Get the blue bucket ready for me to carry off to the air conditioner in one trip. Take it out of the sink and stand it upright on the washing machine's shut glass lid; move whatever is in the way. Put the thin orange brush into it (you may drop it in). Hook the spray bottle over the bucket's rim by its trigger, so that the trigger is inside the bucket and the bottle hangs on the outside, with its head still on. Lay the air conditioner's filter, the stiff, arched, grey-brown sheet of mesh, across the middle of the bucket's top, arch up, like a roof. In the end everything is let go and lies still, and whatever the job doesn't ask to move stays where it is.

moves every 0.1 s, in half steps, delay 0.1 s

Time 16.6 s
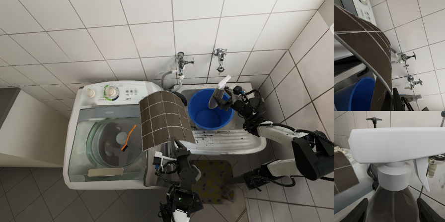C563 R545678367429500570570499571071 L485670306467506594530406517003

R430466471501476498490 L467470510503514497498
R432468470501476498490 L476462509508520497498
R430470471499474497490 L474454510512524499498
R417468466499470497490 L447452507512518497498
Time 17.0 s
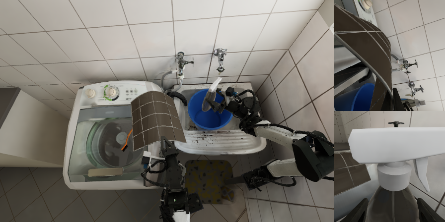C563 R534674362420499560560498580071 L473669305466506594528405516003

R430474471499476497490 L467454512513518499498
R430484471495476496490 L478446516517524501498
R427496472492474492490 L472436514522524501498
R414494471492472492490 L446430509523520501498
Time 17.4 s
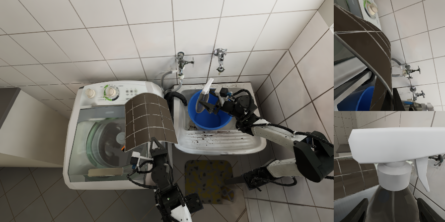C563 R523668356413497549549496587071 L463670305468509594525405517003

R427500477492476492490 L463432510523518503498
R428504475492476492490 L467432510524520504498
R426504474492474492490 L462434507522520505498
R413498469493470490490 L442430503524518506498
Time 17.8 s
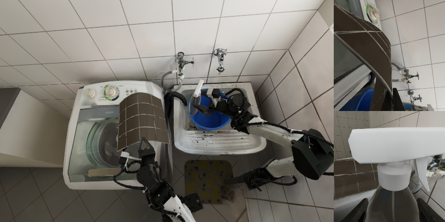C563 R513666352407497538538495592071 L452670305471507595521403514003

R427502472492476492490 L456432505521516507498
R428502471493476490490 L460440507518518508498
R426504470493474490490 L455440502518518510498
R412502466493470490490 L433444499518516510498
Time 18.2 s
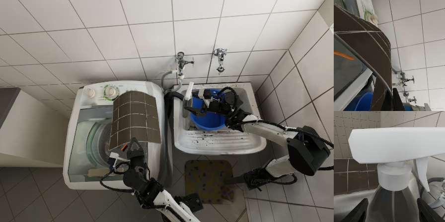C563 R502662347403497525525493597071 L441668305474504596519402509003

R428506471493476490490 L450452500514512508498
R429506467491474490490 L454454502514514508498
R427506466491474490490 L449454502513516510498
R414502462492470488490 L425460498512514507498
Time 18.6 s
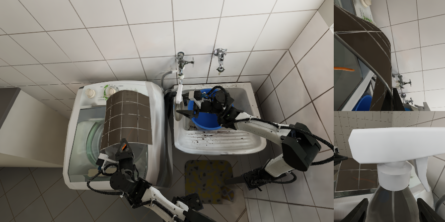C563 R491659342401498512512493599071 L431666303476500597519402505003

R429508467492474488490 L444468499508512506498
R428512464492474488490 L448470499508512506498
R426514464492472488490 L444470498508514508498
R413512460492468488490 L422476494508512506498
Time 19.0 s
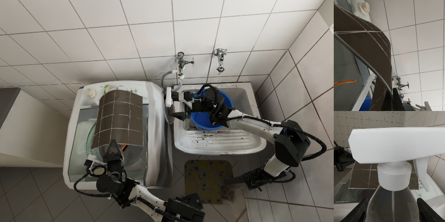C563 R480656336400498499499491600071 L420665302480498598519402502003

R431516463492474488490 L439482495505510504498
R433518460492474488490 L443486497505510502498
R429520458493472486490 L440486498505512504498
R414516456493468486490 L419490495505512502498
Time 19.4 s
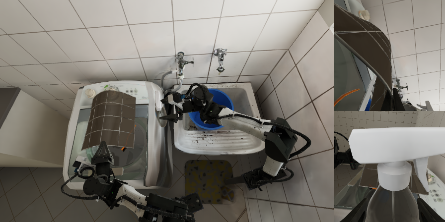C563 R470654331401499485485490598071 L409664300483496598520402499003

R432522461493474486490 L436496496504508500498
R433534458491472485490 L438500497503510499498
R430540456492470483490 L435500498503510499498
R415540454492466483490 L417502496502510501498
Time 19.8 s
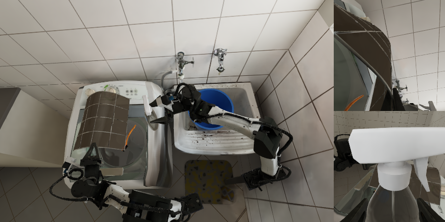C563 R459652325404499471472489595071 L398665299487495599520402498003

R434542460492474483490 L434508495502506496498
R439554456490472483490 L436518496502508495498
R437564455490472483490 L434518497502510495498
R427566457492470483490 L420522498502510496498
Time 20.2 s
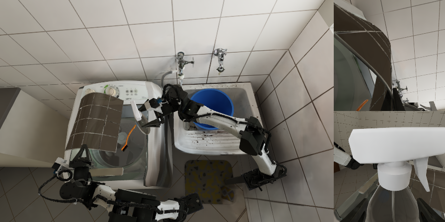C563 R448654319409499458459488590071 L388667298491494599520402496003

R441568461493474482490 L434524495501506494498
R463562469491482481490 L447524496501506494498
R485548480489490480490 L456520500501506494498
R494534489492494483490 L454520502502506495498
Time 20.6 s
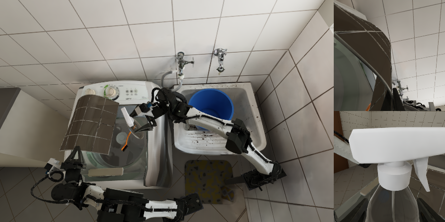C563 R441659315414501449450489586071 L379670297494494600520402495003

R493528490493496486490 L456524500501504492498
R492528492493498486490 L461524498501502492498
R492530492493498486490 L468520499500500491498
R493530497492498488490 L471516501501500494498
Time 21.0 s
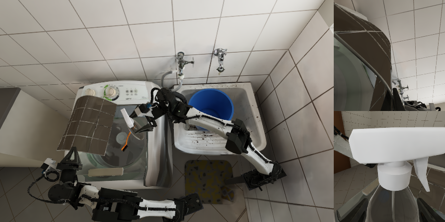C563 R442659314414502449449490585071 L374672296496494600519402495003

R494530499494500489490 L469518502501500494498
R496524498495500491490 L466524503500500489498
R497512497496500494490 L467528501500500489498
L473524501500500489498
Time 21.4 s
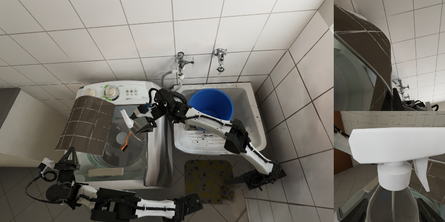C563 R441663315414505449448495586071 L372672296497494600520402495003

L478520501501498492498
R499496497 L481516503501498492498
R500496500 L484516502501498492498
R501496503 L482516501501498492498
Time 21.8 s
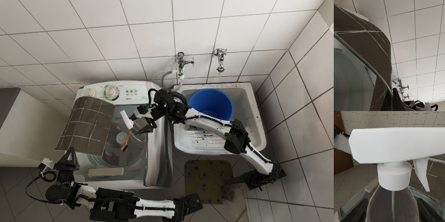C563 R441663314415505448448495585071 L372673296497494600519402495003

R501496503 L481516503501498492498
R501496503 L484516502501498492498
R501496503 L490510502501498494498
R501496503 L496500500
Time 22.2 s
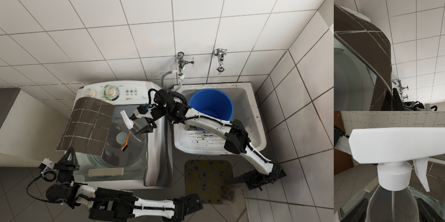C563 R441663314415505448448495585071 L370675296497494600516401495003

R501496503 L496494500
L496494500
L496496500
hold
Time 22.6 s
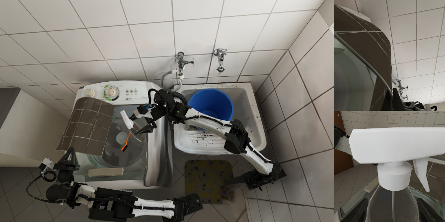C563 R441663314415505448448495585071 L370675296498494600516402495003

hold
hold
hold
hold
hold
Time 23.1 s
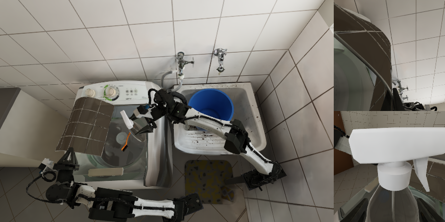C563 R441663314415505448448495585071 L369675296497494600516402494003

hold
hold
hold
R498512499500498500490 L501514498500500504498
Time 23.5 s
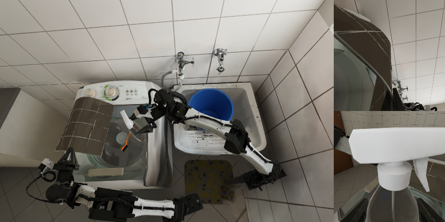C563 R441663314415505448448495585071 L369675296497494600516401494003

R498522499 L502522496501500507498
R498530499498496499490 L504530495500500509498
R498540499 L504532495500500509498
R499542497496496498490 L505530493500500509498
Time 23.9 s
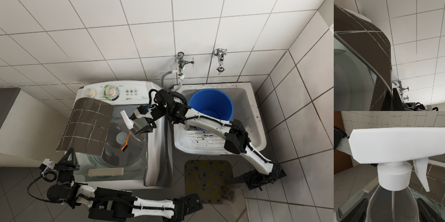C563 R441663314414504448448493585071 L369677296496494600517402494003

R499544497495494496490 L507530494500500509498
R500536496495494496490 L508530497501500507498
R500530496497494497490 L508528497
R500536496497494497490 L508528497
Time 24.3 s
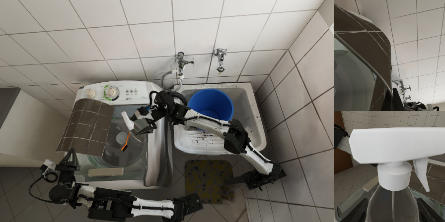C563 R440665314415503448448493585071 L369678296496493600520402494003

R500540496495496496490 L508524497
R500542496496496494490 L507520499
R500538496494496493490 L507518499
R499526497495496496490 L505518498
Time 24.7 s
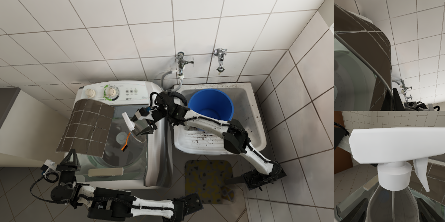C563 R440667314415503448448493585071 L369679296496493600521402494003

R499524497495496496490 L505518498
R500526496496496494490 L505518498
R500528496496496494490 L505516498
R499528497496496494490 L503512499
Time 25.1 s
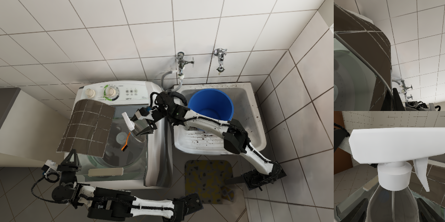C563 R441667314415503447447493585071 L370681296496493600521402494003

R501526498496496494490 L503504499
R500520500
R498518499
R498518499
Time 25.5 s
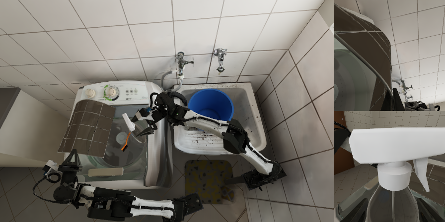C563 R441668313416503446446493584071 L370681296496492600521402493003

R497516501
R499516502
R497516501
R497516501
R497516501
R499516502
R497516501
R497516501
R497514501
R499510502498502495524 L500500500498500499534
R499504502498502495524 L500500500498500499534
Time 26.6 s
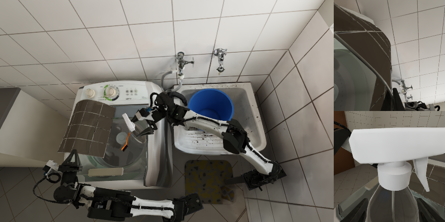C563 R441668313416503446446493584073 L370681296496492600521403493013

R499504502498502495521 L500500500498500499522
R502486501 L500496500
R504464500506502507500 L502494501
R504454500507502510500 L502492501
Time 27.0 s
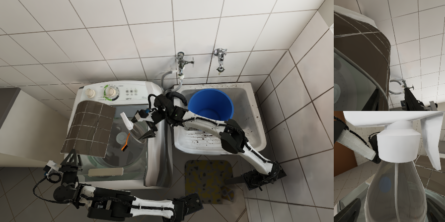C563 R440675314416506446445500584093 L369682296496493600521402494035

R530450515507502510500 L500494489499492497500
R554446530507504510500 L499492478498484499500
R578436536508512512500 L497486468497476501500
R593414541513522521500 L492464464498470510500
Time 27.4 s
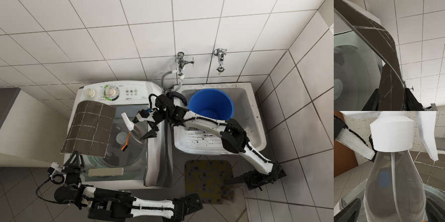C563 R444679316416509447447506585093 L370689293492496600514401497035

R575400528517520527500 L490450474500476515500
R552388512521530533485 L489452476499474517500
R536396503521540533485 L487464475499472513500
R526414496518550530476 L489462471494468508500
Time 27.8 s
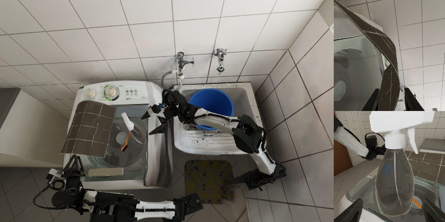C563 R455673319410507457457500590079 L369687289481497598516401500035

R514412493518556530484 L487446466490466509500
R502408486517558531479 L488430467485466509500
R500408485514560532487 L490426467482466507500
R501410492513562534493 L489434469479466504500
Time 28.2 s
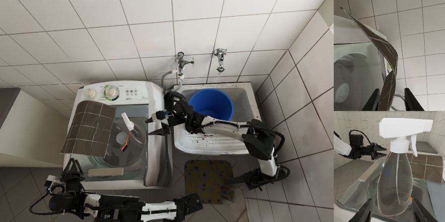C563 R456671315403505478478493597051 L367682284467503594515402509035

R505412498512564533500 L490448467478466499500
R509412500512566533500 L491466476483474499500
R512408499511568535500 L494474484488482501500
R516404498511568535500 L494474493494490504500
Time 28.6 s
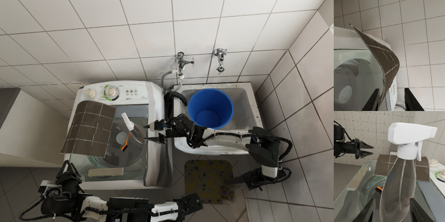C563 R453670310400501503503490599050 L366680281455513589510402519035

R520404500510568537500 L497468497499494508500
R526404500510570537500 L499460497499496513500
R530406502508570536500 L498456499501498513500
R531414503507570534500 L500456500501498513500
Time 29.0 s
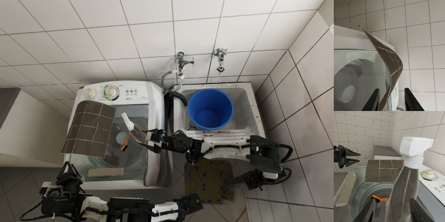C563 R452666304404493528529487595050 L366681280454515587508402521035

R529422504505570533500 L500460500501500512500
R525430507503570532500 L499470502500500509500
R522438510502566529500 L497482501501500507500
R524452515500554524500 L496488500
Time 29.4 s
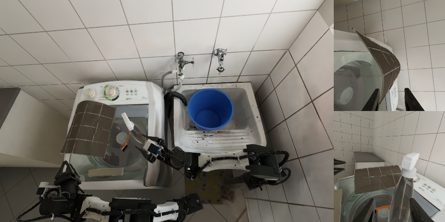C563 R452660299416484552554488583050 L366677280453513587511403521035

R525456518499550522500 L497492501
R523454517499548523500 L497492501
R519456511499546523500 L497494501
R516460507497544521500
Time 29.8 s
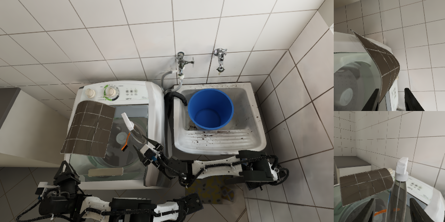C563 R453657300429479568570491571050 L366676280453512587513403521035

R514464504498544519500
R515466506496544518500
R519474511496534514500
R522482510498522510500 L500504500
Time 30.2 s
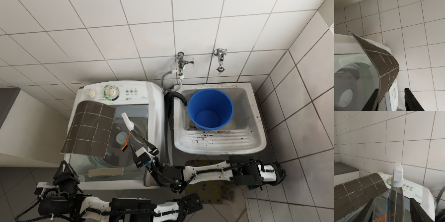C563 R452654299444475579582496557050 L366675280453512587513403520035

R522486510499514508500 L500504500
R516484507499510508500 L500504500
R513488506499506508500 L500504500
R509488504499506508500 L500504500
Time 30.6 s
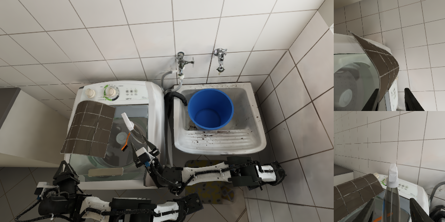C563 R454654300447475581584496554050 L366675280453512587513403520035

R507490503499504506500 L500504500
R504494502 L500504500
L500504500
L500504500
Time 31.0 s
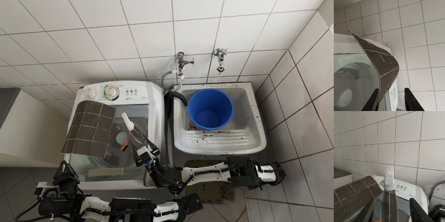C563 R455652300450474582585499552050 L366675280453512587513403520035

L500504500
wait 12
R483492519496500498495
R466482538495500498495
R469486537
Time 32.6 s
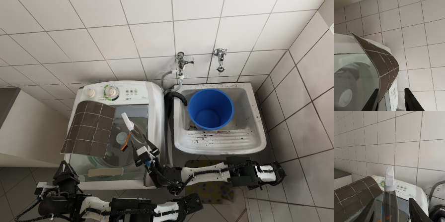C563 R453650300450474582585501552046 L366675280453512587513403520035

R469496545496500494500
R469508550497500492500
R466510548499498493500
R471508537499496493500
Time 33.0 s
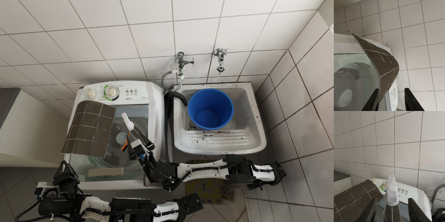C563 R449648307452475584586502550046 L366675280453512587513403520035

R476506531500496496500
R478504525
R480504526
R484506528
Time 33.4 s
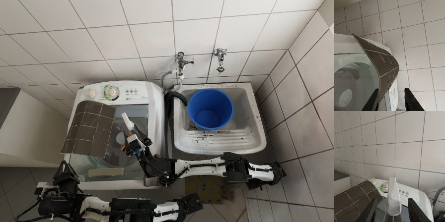C563 R446647310451476584586501551046 L366675280453512587513403520035

R486506527
R486502527
R487502525
R489502521
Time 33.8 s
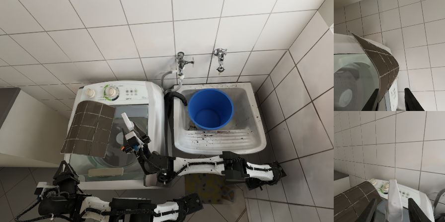C563 R445647312451476584586500551046 L366675280453512587513403520035

R490506518
R492508514
R494508513
R494506513
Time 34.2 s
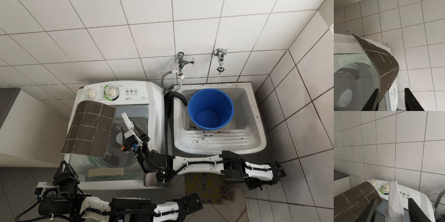C563 R444647313451476584586500551046 L366675280453512587513403520035

R495506511
R497506512
R497504507
R498504504
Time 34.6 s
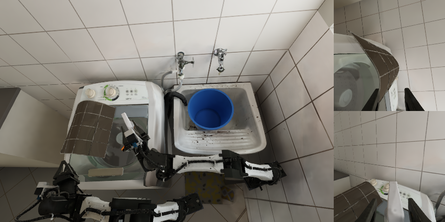C563 R444647315450476583586500551046 L366675280453512587513403520035

hold
hold
hold
hold
R501502498501500498460
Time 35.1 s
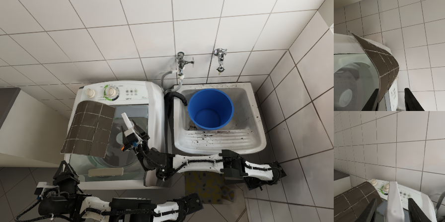C563 R444647315450476583586500552046 L366675280453512587513403520035

R501500498501500498460
R501500498501500498475
R501500498501500498483
R501500498501500498483
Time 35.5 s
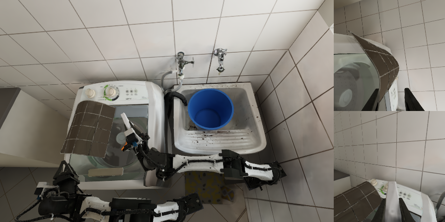C563 R444647315450476583585500552018 L366675280453512587513403520035

R501500498500500500483
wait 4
R508472501498500499490 L515500505489506504500
R517444505 L531500509480512511500
R521428507496502498490 L539496511477516514500
R547412518496504500490 L548478515474520519500
